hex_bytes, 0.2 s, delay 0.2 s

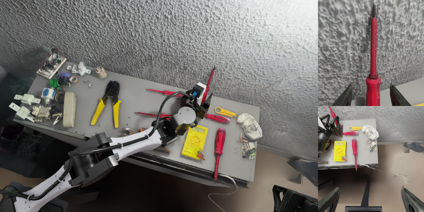R 286 431 -33, 15 87 48, 95 1 -31, 92. L 172 679 318, 58 11 80, 81 -13 -57, 53. Camera 750, 0 93 36, 100 0 0

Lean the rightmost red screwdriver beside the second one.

8008008008008008000008017FF7EF80080080066C
